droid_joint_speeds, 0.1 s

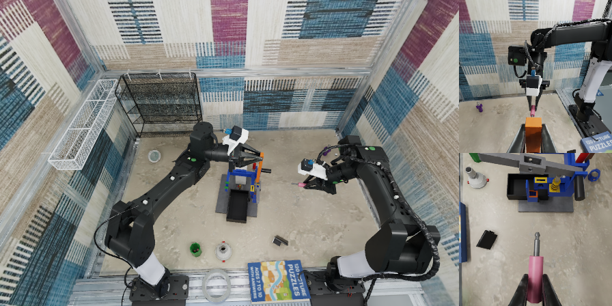R joints -6 84 79 -79 -38 -82, 278 -229 217, 14 60 -78, 98 -21 1, 13. L joints -29 95 79 13 70 5, 300 -45 366, -16 -99 -2, -99 16 -1, 14. Camera -112 48 915, 62 0 -79, -3 -100 -2

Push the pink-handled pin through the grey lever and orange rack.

[0.10, 0.08, 0.09, -0.04, 0.00, -0.01, 1.00, 0.00, 0.00, 0.00, 0.00, 0.00, 0.00, 1.00]
